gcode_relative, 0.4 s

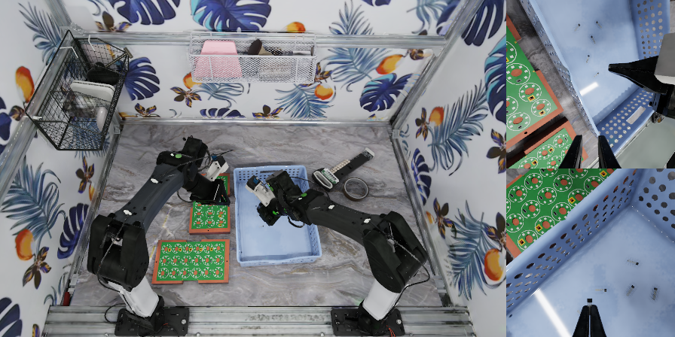R 322 -1 83, 31 48 -82, 77 -63 -7, 2. L 310 111 157, -2 -57 -82, -29 -79 55, 15. Camera -110 43 981, 55 -2 -84, 0 -100 2

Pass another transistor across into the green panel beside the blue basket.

T1 G91 G1 X6.4 Y10.4 Z10.4 A-0.7 B-11.2 C9.8 S0.0
T2 G91 G1 X25.5 Y-15.0 Z9.9 A-6.7 B-2.5 C-2.5 S16.1
